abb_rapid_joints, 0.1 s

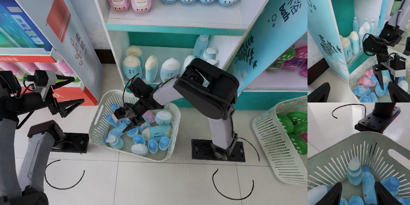R joints 58 116 52 6 -55 -54, 81 83 217, -54 69 -48, 78 62 0, 54. L joints 21 27 32 -64 70 58, 144 212 409, 52 -80 -29, -84 -54 -1, 91. Camera -99 -64 905, 39 2 -92, 5 -100 0
T_ROB_R: MoveAbsJ [58.4,116.4,51.9,5.9,-55.0,-54.3], vmax, fine, tool0;
T_ROB_R: g_MoveTo 54.1;
T_ROB_L: MoveAbsJ [21.3,27.0,32.2,-63.7,70.2,58.1], vmax, fine, tool0;
T_ROB_L: g_MoveTo 90.9;

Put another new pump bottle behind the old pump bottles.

T_ROB_R: MoveAbsJ [61.3,122.8,58.3,-1.7,-59.8,-60.4], vmax, fine, tool0;
T_ROB_R: g_MoveTo 53.6;
T_ROB_L: g_MoveTo 91.7;
